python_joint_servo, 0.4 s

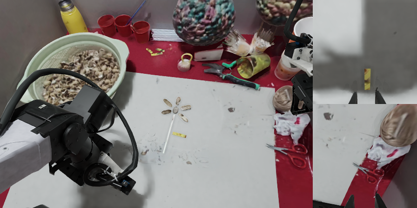R joints -8 93 80 -78 0 -25, 281 -268 139, -1 0 -100, 30 -95 -1, 23. L joints -19 70 36 -58 1 98, 152 176 34, -2 0 -100, -89 46 2, 20. Camera 51 5 551, 48 7 -88, 8 -100 -4
right.servo_j([-0.138, 1.630, 1.405, -1.365, 0.005, -0.440])
right.gripper.move(0.023)
left.servo_j([-0.332, 1.214, 0.626, -1.007, 0.009, 1.717])
left.gripper.move(0.020)

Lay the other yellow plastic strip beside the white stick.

left.servo_j([-0.334, 1.215, 0.623, -1.003, -0.002, 1.709])
